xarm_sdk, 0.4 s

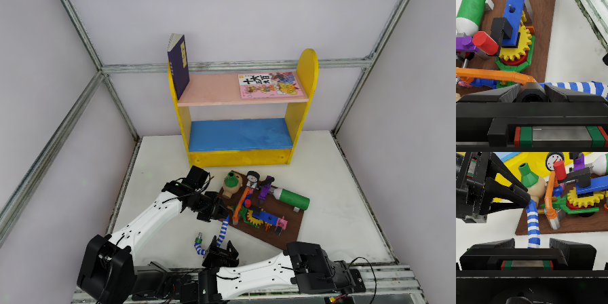R 113 89 127, 88 -4 -46, -23 -90 -37, 50. L 207 79 149, -1 -66 -75, -92 30 -25, 27. Camera -118 62 877, 65 -1 -76, -3 -100 -2
right.set_servo_cartesian([112.7, 89.3, 127.1, -141.1, -53.4, -47.6])
right.set_gripper_position(458)
left.set_servo_cartesian([207.0, 78.7, 148.8, -161.4, -37.2, -119.7])
left.set_gripper_position(247)

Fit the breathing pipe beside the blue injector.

right.set_servo_cartesian([125.0, 87.9, 119.3, -141.4, -53.4, -46.7])
right.set_gripper_position(464)
left.set_servo_cartesian([207.2, 78.9, 148.8, -161.4, -37.1, -119.7])
left.set_gripper_position(136)
